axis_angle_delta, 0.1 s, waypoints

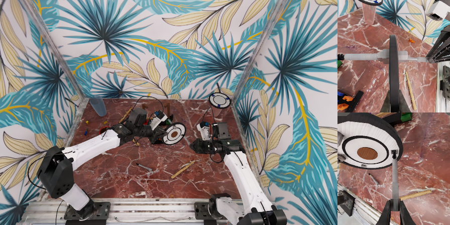R 251 -195 196, 38 55 -74, 20 -83 -52, 14. L 312 -58 219, 23 -82 -52, -86 -42 29, 9. Camera -110 -60 911, 63 -2 -78, 0 -100 2

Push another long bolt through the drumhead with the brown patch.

right position: -0.3 0.1 -0.3; rotation: -0.96 -0.19 0.20 0.2; gripper: 0.0
left position: 0.1 0.0 -0.2; rotation: 0.81 0.58 -0.08 0.2; gripper: 0.0
